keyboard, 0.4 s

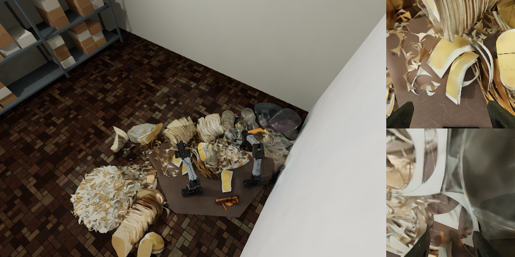R 537 1929 1024, -6 100 -3, 46 6 89, 53. L -99 1652 821, -8 88 47, 99 1 16, 92. Camera 1973, 0 83 55, 100 0 0

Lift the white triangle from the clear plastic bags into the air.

R> f1
